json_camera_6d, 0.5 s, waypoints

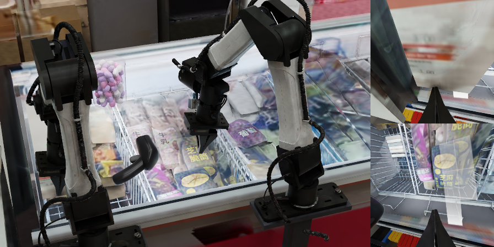R 39 63 1542, -16 85 51, 95 -1 31, 0. L -296 154 1418, -13 86 48, 95 -4 32, 0. Camera 1351, 0 -82 -58
{"right": {"position": [0.039, 0.063, 1.542], "rotation": [-0.269, -0.532, 0.803, 0.950, -0.008, 0.313], "gripper": 0.000}, "left": {"position": [-0.296, 0.154, 1.418], "rotation": [-0.299, -0.501, 0.812, 0.945, -0.037, 0.324], "gripper": 0.000}}

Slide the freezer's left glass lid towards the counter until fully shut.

{"right": {"position": [0.038, 0.059, 1.539], "rotation": [-0.270, -0.532, 0.803, 0.949, -0.009, 0.314], "gripper": 0.000}, "left": {"position": [-0.299, 0.147, 1.417], "rotation": [-0.294, -0.523, 0.800, 0.945, -0.035, 0.325], "gripper": 0.000}}
